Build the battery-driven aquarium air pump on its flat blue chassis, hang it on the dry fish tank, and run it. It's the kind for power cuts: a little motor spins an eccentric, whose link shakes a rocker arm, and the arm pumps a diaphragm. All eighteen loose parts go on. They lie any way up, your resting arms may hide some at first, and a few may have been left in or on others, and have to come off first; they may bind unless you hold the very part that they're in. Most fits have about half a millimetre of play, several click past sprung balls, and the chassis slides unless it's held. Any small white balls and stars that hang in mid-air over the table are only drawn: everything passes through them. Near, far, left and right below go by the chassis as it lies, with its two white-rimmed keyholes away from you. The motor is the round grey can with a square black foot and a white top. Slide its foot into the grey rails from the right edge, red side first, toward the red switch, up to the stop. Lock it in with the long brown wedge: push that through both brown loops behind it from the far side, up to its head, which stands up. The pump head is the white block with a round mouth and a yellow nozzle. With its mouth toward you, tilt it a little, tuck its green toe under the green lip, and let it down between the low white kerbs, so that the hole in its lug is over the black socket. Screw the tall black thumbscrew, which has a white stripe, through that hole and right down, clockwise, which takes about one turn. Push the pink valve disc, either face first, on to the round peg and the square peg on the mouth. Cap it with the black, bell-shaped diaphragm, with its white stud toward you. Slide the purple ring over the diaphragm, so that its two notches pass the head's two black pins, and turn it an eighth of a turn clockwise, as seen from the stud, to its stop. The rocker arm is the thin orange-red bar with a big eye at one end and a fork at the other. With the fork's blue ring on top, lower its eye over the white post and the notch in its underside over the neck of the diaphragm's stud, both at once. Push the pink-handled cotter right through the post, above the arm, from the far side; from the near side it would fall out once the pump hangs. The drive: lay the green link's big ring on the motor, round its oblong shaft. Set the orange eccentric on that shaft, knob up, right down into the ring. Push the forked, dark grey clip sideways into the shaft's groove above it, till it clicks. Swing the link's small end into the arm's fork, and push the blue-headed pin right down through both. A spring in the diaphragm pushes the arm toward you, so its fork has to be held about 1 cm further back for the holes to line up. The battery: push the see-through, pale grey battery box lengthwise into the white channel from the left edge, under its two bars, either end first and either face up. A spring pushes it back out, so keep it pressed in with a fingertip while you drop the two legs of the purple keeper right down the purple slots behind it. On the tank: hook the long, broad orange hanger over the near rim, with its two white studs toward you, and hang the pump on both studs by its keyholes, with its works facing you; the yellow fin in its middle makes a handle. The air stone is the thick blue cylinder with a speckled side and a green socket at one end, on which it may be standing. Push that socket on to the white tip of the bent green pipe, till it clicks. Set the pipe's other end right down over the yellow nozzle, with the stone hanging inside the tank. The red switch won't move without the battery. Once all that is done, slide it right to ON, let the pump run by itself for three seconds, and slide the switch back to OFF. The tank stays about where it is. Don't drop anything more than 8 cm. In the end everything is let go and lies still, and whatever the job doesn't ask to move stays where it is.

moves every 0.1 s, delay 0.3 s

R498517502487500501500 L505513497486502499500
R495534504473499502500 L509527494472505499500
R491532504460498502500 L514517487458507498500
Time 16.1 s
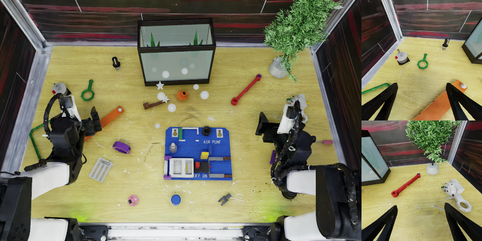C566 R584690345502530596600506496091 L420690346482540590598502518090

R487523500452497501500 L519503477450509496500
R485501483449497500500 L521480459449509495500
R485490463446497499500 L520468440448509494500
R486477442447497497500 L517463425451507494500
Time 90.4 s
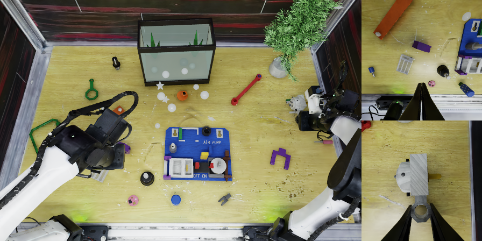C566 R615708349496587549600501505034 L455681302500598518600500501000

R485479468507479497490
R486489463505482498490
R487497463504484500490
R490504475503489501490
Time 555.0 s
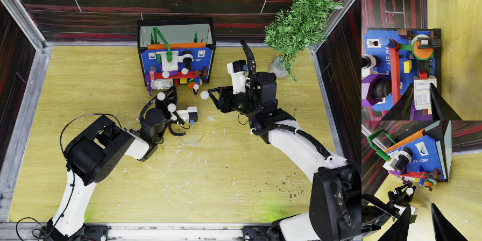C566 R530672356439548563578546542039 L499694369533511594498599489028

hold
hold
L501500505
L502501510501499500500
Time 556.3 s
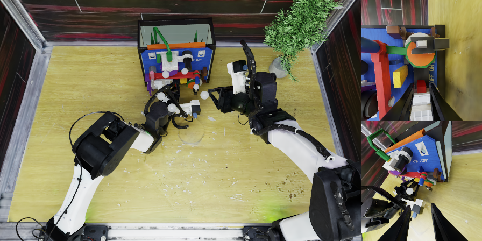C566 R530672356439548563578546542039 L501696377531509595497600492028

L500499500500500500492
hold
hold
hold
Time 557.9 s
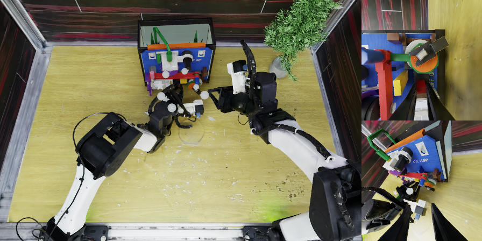C566 R530672356439548563578546542039 L504696377531509595497600492017

L502500500
hold
hold
hold
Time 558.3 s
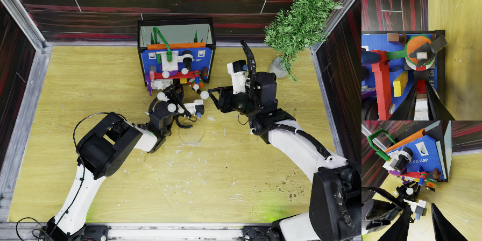C566 R530672356439548563578546542039 L505696377531509595497600492017

hold
L499500501500500500514
L497500501500500500511
L498500500500501500506
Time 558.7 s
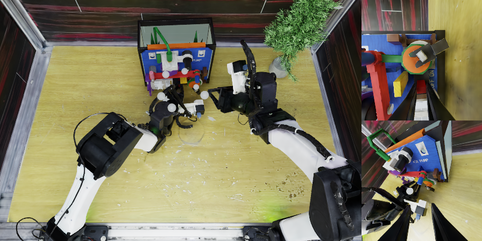C566 R530672356439548563578546542039 L505696377531509595497600492017

L498501499
L499501494
L498500491
L498500488
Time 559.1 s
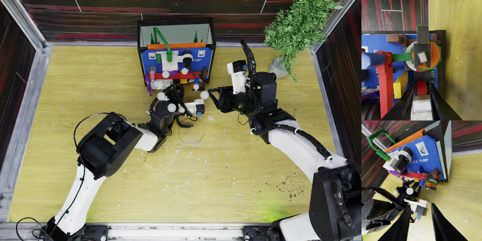C566 R530672356439548563578546542039 L505696377530509595497600492028

L497499487
L497494487
L497494486
L497494485
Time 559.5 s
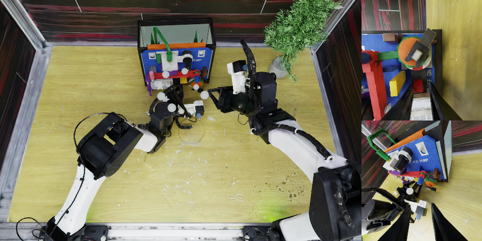C566 R530672356439548563578546542039 L504697377530510595496599491028

L498494487
L500494489
L501494491
L501494491
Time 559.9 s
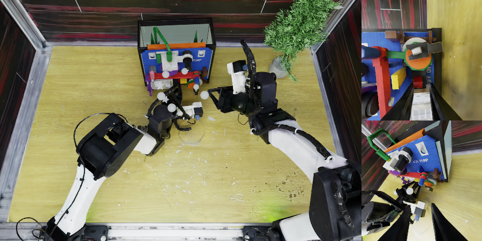C566 R530672356439548563578546542039 L503697375529509595497600492028

L502494493
L502492497
L501488501
L500489502502500498500
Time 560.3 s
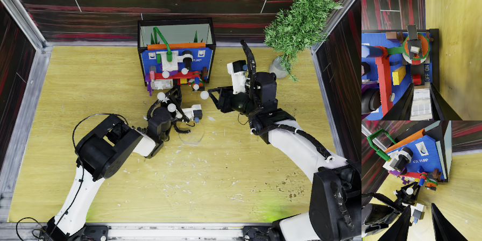C566 R530672356439548563578546542039 L503698372530511595496599490028

L500493502
L499498501
hold
hold
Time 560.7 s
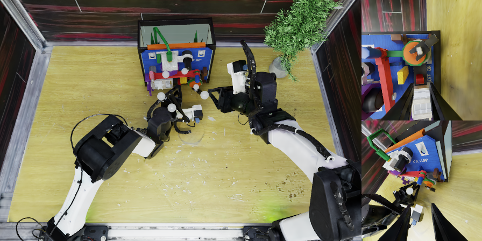C566 R530672356439548563578546542039 L503696372531510595496600491028

hold
hold
hold
hold
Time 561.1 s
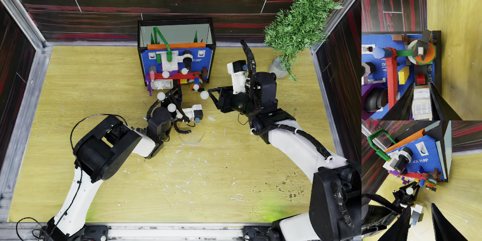C566 R530672356439548563578546542039 L503696372531509595496600491028

hold
hold
hold
hold
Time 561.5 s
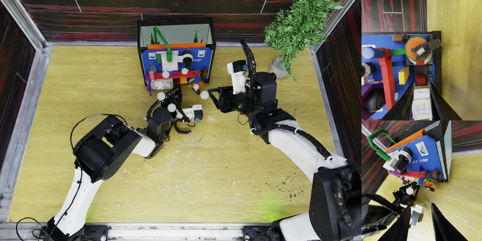C566 R530672356439548563578546542039 L503696372531509595496600491028

hold
hold
hold
hold
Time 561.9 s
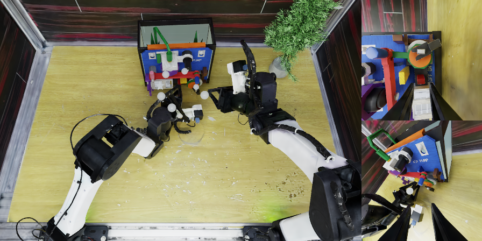C566 R530672356439548563578546542039 L503696372531509595497600492028

hold
hold
hold
hold
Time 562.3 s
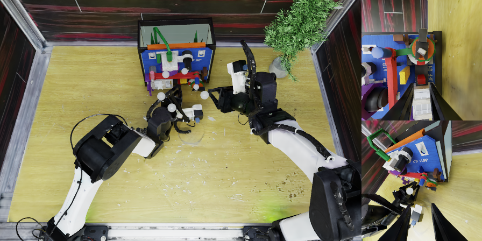C566 R530672356439548563578546542039 L503695372531509595497600492028

hold
hold
hold
hold
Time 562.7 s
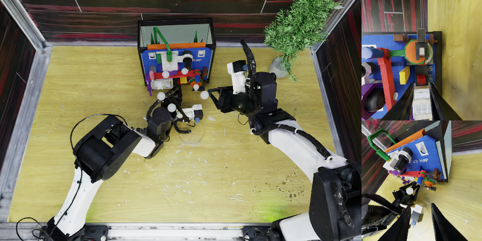C566 R530672356439548563578546542039 L503695372531509595497600492028

hold
hold
hold
hold
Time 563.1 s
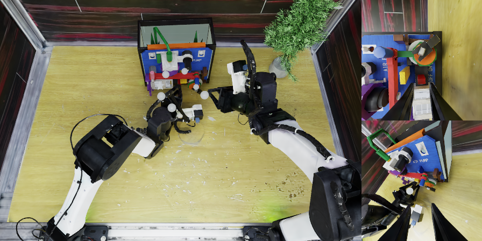C566 R530672356439548563578546542039 L503695372531509595497600492028

hold
hold
hold
hold
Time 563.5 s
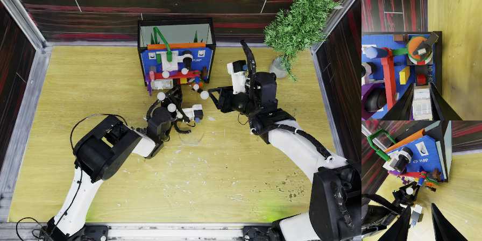C566 R530672356439548563578546542039 L503695372531509595497600492028

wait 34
L500501506
L500501512
L501501516
L501503518
L500505514
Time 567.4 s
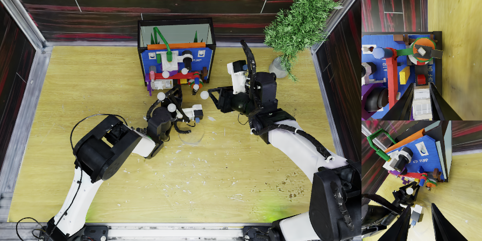C566 R530672356439548563578546542039 L503695372531509595497600492028

L500507509
L500505505
L500504505498500501484
L500504505498500501484
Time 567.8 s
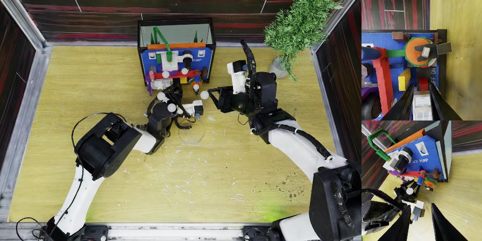C566 R530672356439548563578546542039 L504695376531507595498600493028

L500503505499500501492
L500501505
L499501504
L499500505
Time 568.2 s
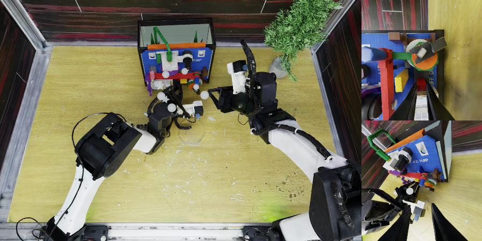C566 R530672356439548563578546542039 L504696376531509595497600492016

L495500504500499501506
L492501504
L491500504
L488501503
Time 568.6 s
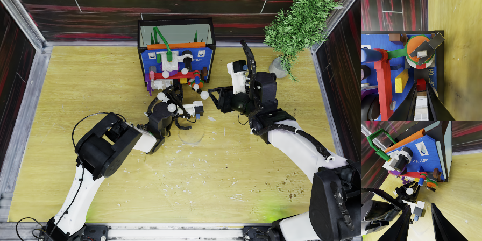C566 R530672356439548563578546542039 L504696376532509594497600492016

L485501503
L484501503
L484501503
L485501503499497501500
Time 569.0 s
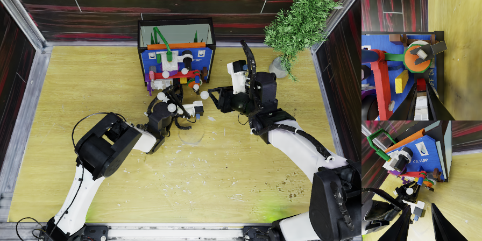C566 R530672356439548563578546542039 L504696376533509594498600492016

L485501503499496501500
L485501503499496501500
L486501503499496501500
L488501503499496502500
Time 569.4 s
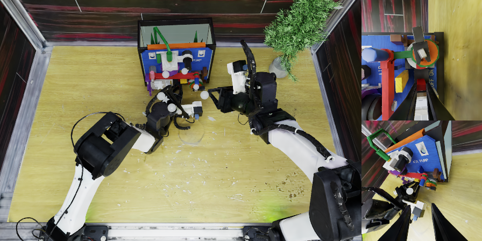C566 R530672356439548563578546542039 L504696376535508593498600492016

L489501503499496502500
L489501503499496502500
L489501503499496502500
L489501503499496502500
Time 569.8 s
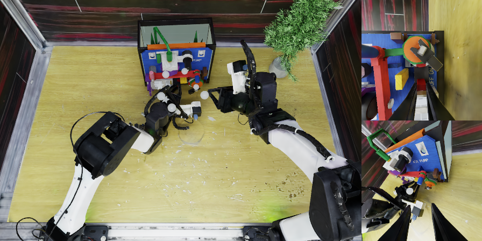C566 R530672356439548563578546542039 L503696376535508593498600492016

L489501503499496502500
L492501502499496502514
L495501502499497502511
L497501501499497502507
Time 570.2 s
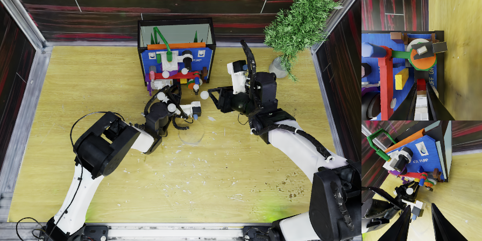C566 R530672356439548563578546542039 L503696376535508593498600492016

L504498497
L502498491
L501497487
L500496484
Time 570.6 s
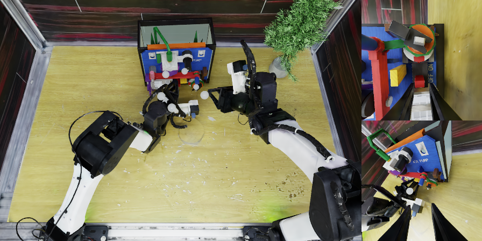C566 R530672356439548563578546542039 L501696377533509594497600491028

L501494484
L504489486
L506481488503501498500
L507476488505501497500
